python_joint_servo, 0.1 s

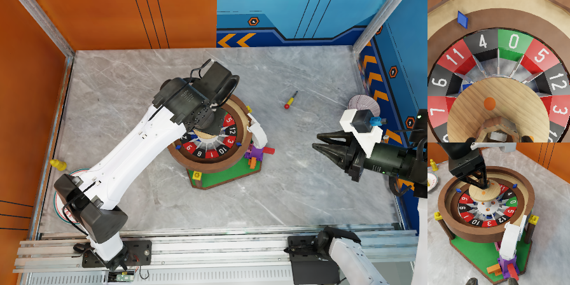R joints -15 60 75 -75 -59 -54, 220 -215 336, 48 76 -45, 84 -54 -2, 20. L joints -43 111 116 -76 -8 -22, 331 30 222, 33 -11 -94, -35 -94 -1, 31. Camera 33 21 837, 36 -1 -93, -3 -100 0
right.servo_j([-0.267, 1.050, 1.313, -1.317, -1.028, -0.943])
right.gripper.move(0.020)
left.servo_j([-0.759, 1.940, 2.020, -1.331, -0.142, -0.375])
left.gripper.move(0.031)

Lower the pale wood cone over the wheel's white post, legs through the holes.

right.servo_j([-0.267, 1.050, 1.313, -1.316, -1.028, -0.943])
left.servo_j([-0.755, 1.921, 1.987, -1.291, -0.124, -0.361])
left.gripper.move(0.026)
